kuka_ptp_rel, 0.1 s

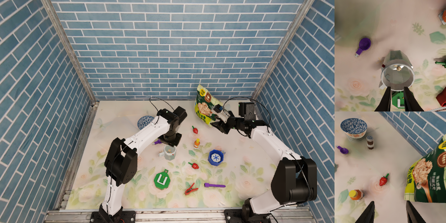R joints 3 90 67 -23 -33 -43, 415 -193 190, 56 57 -60, 79 -58 18, 44. L joints -40 117 105 -73 -1 -14, 319 41 125, 8 -5 -100, -44 -90 1, 20. Camera -112 71 916, 63 -2 -77, -2 -100 1

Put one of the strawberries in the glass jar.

R: PTP_REL {A1 2.65, A2 5.13, A3 5.42, A4 -4.60, A5 4.30, A6 5.07}
R: GRIP(41.8)
L: PTP_REL {A1 -0.06, A2 0.08, A3 0.10, A4 -0.14, A5 -0.14, A6 -0.15}
L: GRIP(19.6)
